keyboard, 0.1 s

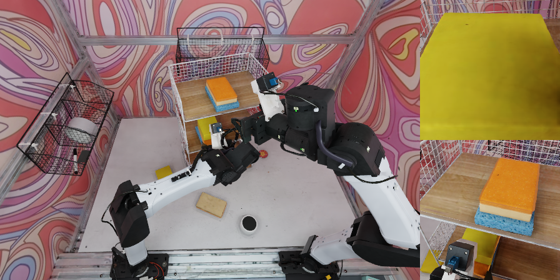R 100 374 381, -50 38 78, 84 0 54, 90. L 6 591 453, -29 37 88, 95 2 31, 65. Camera 857, 0 78 62, 100 0 0

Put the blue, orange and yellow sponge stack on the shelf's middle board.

L> x11
